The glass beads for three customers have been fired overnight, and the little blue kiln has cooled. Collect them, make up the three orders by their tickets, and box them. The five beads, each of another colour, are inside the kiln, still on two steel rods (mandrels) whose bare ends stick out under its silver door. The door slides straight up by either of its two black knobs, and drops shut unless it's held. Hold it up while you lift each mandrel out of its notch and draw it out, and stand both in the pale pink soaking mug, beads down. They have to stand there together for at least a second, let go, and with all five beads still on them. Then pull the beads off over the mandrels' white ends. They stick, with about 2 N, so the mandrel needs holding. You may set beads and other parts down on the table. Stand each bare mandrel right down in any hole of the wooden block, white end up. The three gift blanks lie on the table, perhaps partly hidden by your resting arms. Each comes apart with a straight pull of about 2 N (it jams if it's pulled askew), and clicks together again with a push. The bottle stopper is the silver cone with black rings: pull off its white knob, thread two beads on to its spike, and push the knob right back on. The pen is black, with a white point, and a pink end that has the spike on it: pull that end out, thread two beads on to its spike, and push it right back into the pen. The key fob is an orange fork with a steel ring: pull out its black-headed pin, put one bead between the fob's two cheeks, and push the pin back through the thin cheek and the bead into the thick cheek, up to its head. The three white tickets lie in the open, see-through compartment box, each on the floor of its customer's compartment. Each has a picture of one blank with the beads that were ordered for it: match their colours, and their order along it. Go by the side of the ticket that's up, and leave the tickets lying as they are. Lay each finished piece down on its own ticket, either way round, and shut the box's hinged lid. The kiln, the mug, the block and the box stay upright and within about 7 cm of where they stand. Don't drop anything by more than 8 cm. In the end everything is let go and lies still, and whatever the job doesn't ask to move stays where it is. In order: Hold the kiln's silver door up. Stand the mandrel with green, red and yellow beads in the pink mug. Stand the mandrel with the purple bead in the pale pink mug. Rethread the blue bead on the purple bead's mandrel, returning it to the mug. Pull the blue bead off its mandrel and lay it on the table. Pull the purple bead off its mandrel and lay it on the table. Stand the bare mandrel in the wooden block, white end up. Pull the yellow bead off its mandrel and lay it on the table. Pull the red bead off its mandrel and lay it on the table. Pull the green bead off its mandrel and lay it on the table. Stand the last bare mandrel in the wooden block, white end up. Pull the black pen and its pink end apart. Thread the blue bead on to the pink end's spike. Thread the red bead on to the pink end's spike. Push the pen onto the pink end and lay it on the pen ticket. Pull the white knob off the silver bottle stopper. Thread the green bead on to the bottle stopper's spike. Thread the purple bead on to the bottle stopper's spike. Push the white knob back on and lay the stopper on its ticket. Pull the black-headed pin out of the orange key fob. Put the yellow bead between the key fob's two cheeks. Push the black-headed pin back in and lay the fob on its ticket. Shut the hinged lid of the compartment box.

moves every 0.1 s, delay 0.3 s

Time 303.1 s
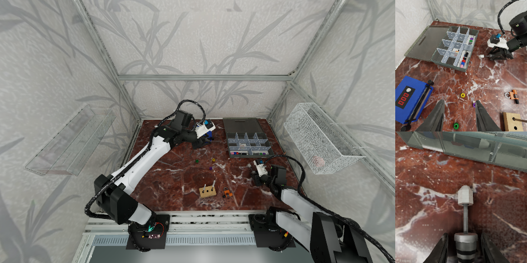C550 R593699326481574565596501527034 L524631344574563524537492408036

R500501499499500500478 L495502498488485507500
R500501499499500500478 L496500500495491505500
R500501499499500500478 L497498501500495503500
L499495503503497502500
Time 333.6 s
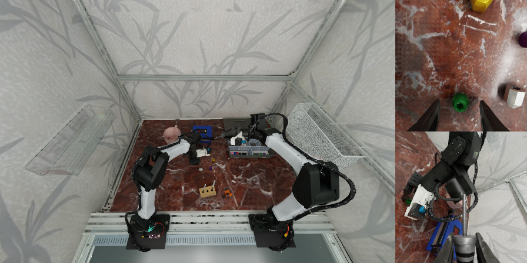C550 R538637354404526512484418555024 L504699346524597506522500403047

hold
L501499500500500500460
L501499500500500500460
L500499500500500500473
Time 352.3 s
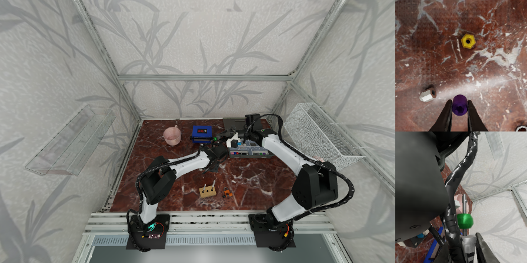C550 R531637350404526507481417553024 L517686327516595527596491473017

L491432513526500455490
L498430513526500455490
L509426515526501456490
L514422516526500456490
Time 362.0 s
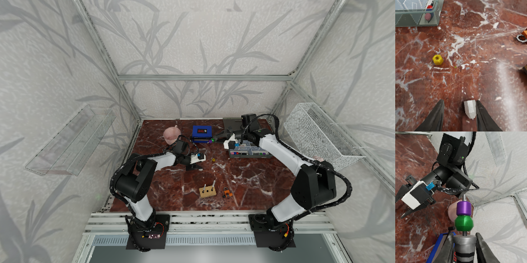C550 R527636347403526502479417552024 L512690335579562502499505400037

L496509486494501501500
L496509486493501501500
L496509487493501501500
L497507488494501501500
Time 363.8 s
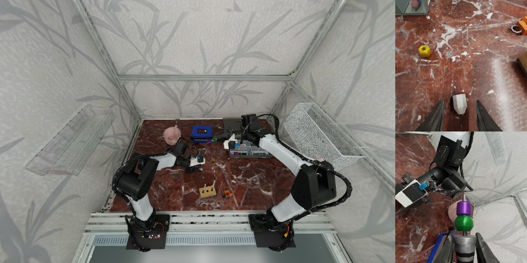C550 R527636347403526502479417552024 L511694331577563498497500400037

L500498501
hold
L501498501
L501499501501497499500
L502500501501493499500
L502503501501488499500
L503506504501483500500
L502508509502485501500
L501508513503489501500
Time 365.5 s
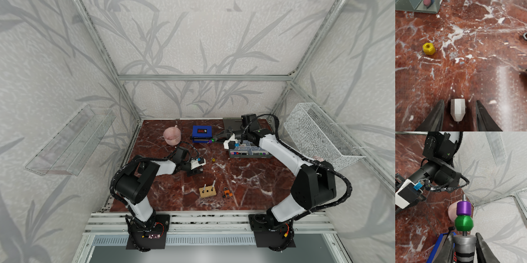C550 R527636347403526502479417552024 L513696331579560509512500401037

L497510503500498503492
L497508503
L497507503501498502471
L498506502500499502473
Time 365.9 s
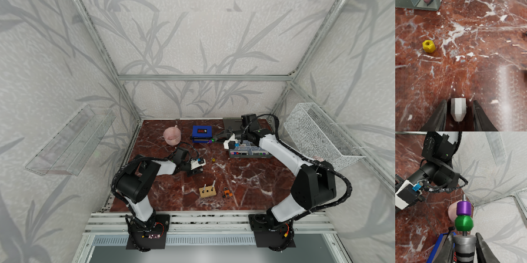C550 R527636347403526502479417552024 L512697331579561510512500401029

L498505501500499501483
L498505500499499502483
L498505500499499502483
L498505499
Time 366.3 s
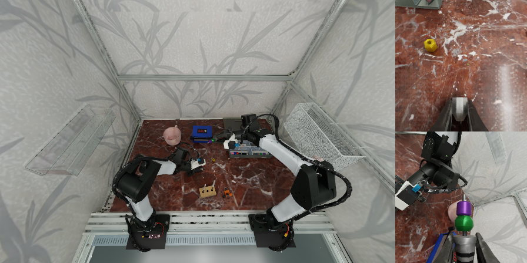C550 R527636347403526502479417552024 L512698331578561511513501401018

L498505499
L498505499
L498505499
L498491499
L498477499
L498470498
L499463499
L498449502500497496490
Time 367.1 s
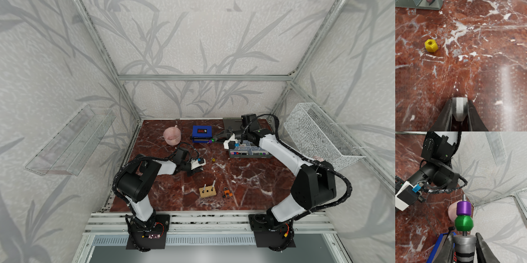C550 R527636347403526502479417552024 L512698332577563511514501401018

L496439504499494493490
L489423503495487490490
L483412505492481488490
L481404504488476489490
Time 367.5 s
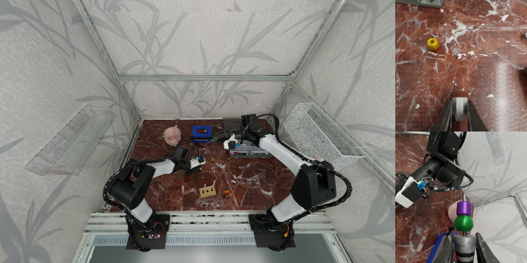C550 R527636347403526502479417552024 L510690330575565512517498402018

L483403501485475490490
L493407496483477496490
L500412493481479502490
L511424491483485507490
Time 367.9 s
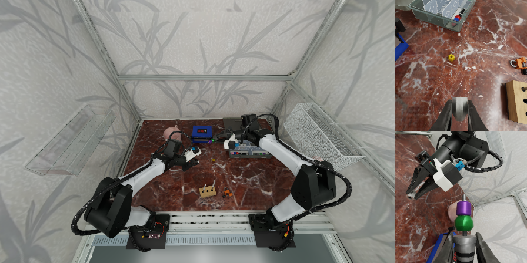C550 R527636347403526502479417552024 L505661333575560525540487409018

L519436488485490510490
L515467493488493509490
L509489498490495506490
L505499502494496503490
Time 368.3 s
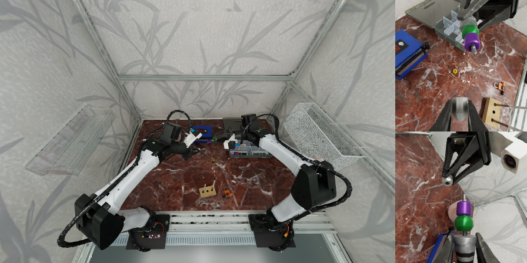C550 R527636347403526502479417552024 L510637335570565529552481417018

L508492508498498500490
L508483507502499497490
L507478503504501495490
L505477499504501495490
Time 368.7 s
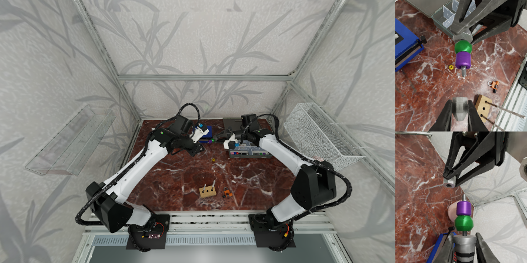C550 R527636347403526502479417552024 L512640336561575524559477422018

L505477498504502495490
L505477498504502495490
L504479498504502495490
L504482498503502495490
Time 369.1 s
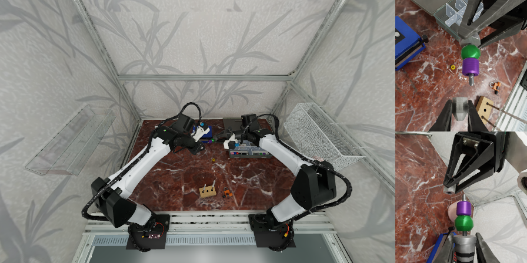C550 R527636347403526502479417552024 L513639337561575525559478423018

L503487497502501496490
L503489497502501496490
L502490497502501497490
L501491498502501497490
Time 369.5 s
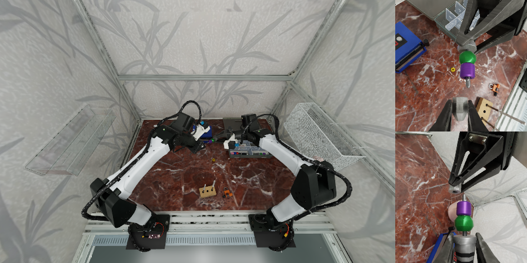C550 R527636347403526502479417552024 L514637338562574526559478422018

L501494499
L501497501
L501499502
L500501502
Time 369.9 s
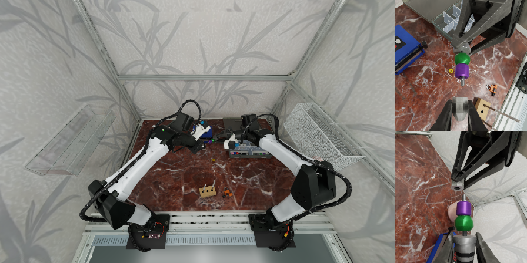C550 R527636347403526502479417552024 L514635336564572526557477421018

L500501502
L499502501
L499502501
L499502501
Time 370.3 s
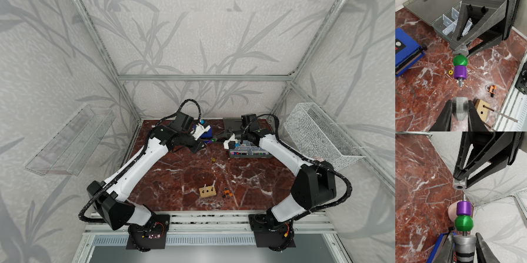C550 R527636347403526502479417552024 L514634337565571526557477421018

L500502500
L500502500
L500502500
L499502500
L499502500
L500502500
L501501500
hold
L501500501
L501499501
L502498501
L502497502
L502498502
L502500501
L502503500
L501503500
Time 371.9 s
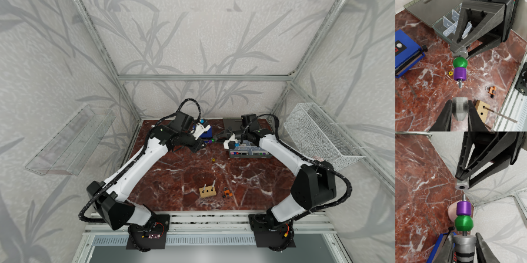C550 R527636347403526502479417552024 L515633337566570527557478421018

L501503501
L501503501
L500503500
L500502500
L499501500
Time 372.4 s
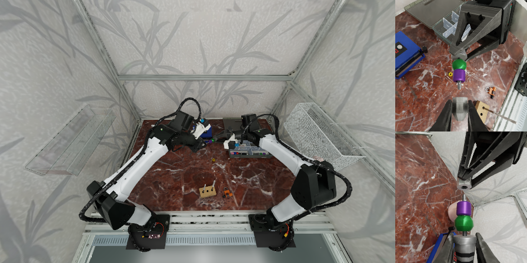C550 R527636347403526502479417552024 L515633337565571527557477421018

hold
hold
hold
R498500498500499500490
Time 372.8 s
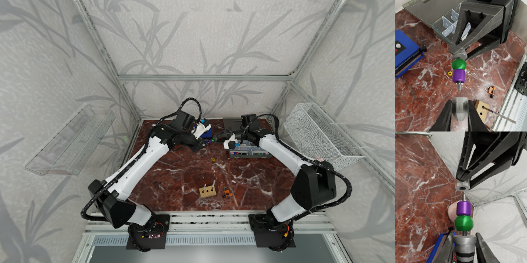C550 R527636347403526502479417552024 L515633337565571526557477421018

R496500496
R494500495500498500490
R492500494500497500490
R492501493500497500490
R493500494
R492500494500497500490
R492500493500497500490
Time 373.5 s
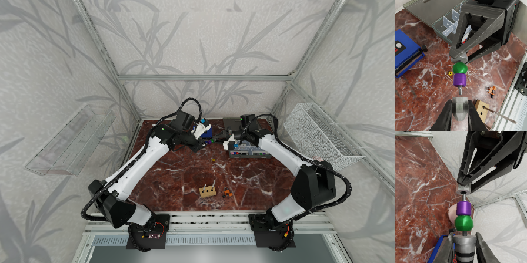C550 R525636345403526500478417552024 L515633337565571526557477421018

R491500493500497500490
R493500493499497500490
R495499495
R497499496 L503500503
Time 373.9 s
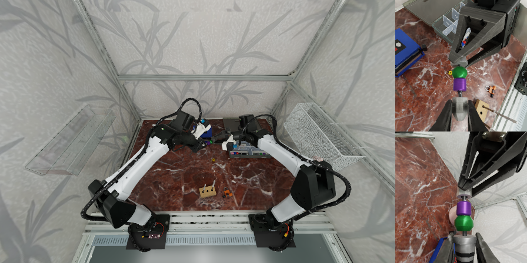C550 R524637344404527499477417551024 L515634337565572526557477421018

R497499497 L506500504
R497499497 L507500505
R497499497 L509500506
R497498498 L510500506
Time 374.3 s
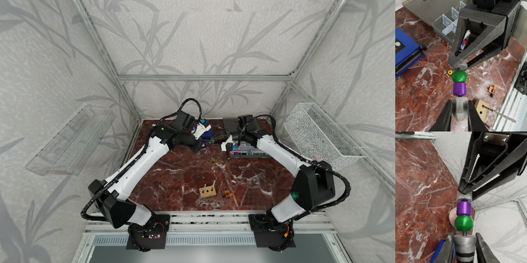C550 R523637344404527498476418552024 L515634337564572525557477421018

R499497499 L509499506
R498497499 L508498505
R498497499 L508498505
R497496498501498502490 L507498504
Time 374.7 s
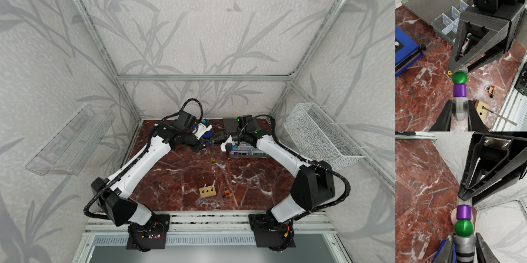C550 R523637344404528498475418552024 L516635337564573525558477422018

R497497498501498502490 L507498504
R497497498 L507498504
R498497498 L507498504
R498497498 L507498504
R498497498 L507498504
R498497498 L507498504
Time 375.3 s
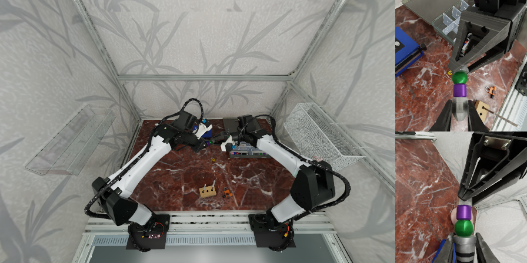C550 R523637344404528498476418552024 L516635338563573526558477422018

R499498498 L505498502501501499514
R499498499500499501490 L502499500
R500499499 L499499499500500499518
R505504505500503498490 L493500495499499500507
R508508510500505497490 L486496491
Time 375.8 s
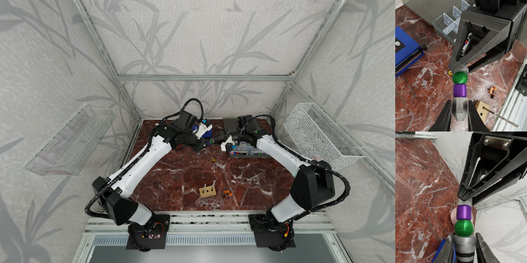C550 R522636342403526496476418551024 L518635338564573526558477422029

R508508511500506497490 L481491487
R508508511500506497490 L476486483499501500500
R508508511500506497490 L471482481
R509509510499506496490 L470480479
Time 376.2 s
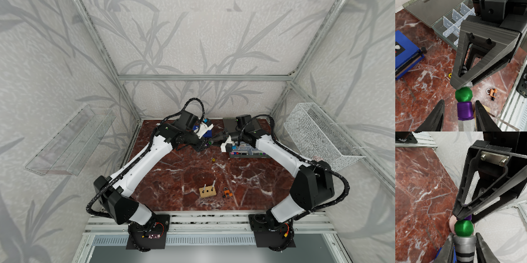C550 R521635341403524493476417551024 L518634339564572527558478422036

R509509510499506496490 L471480479500502500500
R510511510496510496490 L477485482
R512512511494514496490 L483489484
R518515512489525496490 L489493485
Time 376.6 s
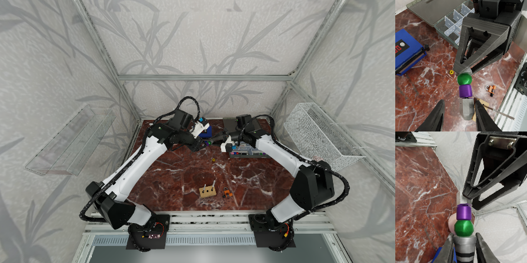C550 R521635341403524494476417550024 L512630336564572527558478422036

R523512514486535496490 L491494487
R528507518485542497490 L491494488
R530503525485547499490 L492494488
R533506529483549503490 L493494490
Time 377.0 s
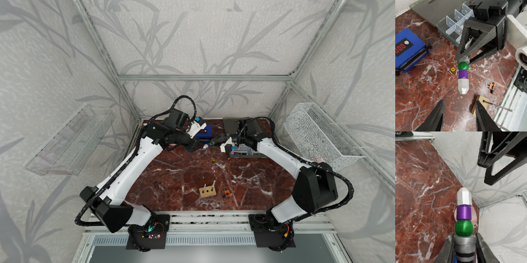C550 R525642342405529506481425563024 L509629335564572528558478422036

R535510530481550506490 L496495493
R538511529480549511490 L498499497
R539509528481549514490
R540506526482548518490
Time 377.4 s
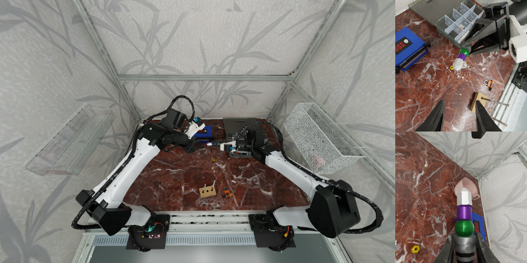C550 R535646346417536542514440579024 L507627332565571526557478421036

R540504525483548520490
R541502523484548523490 L501501501
R543502521485547524490 L501501501
R545502520486546526490 L501501501
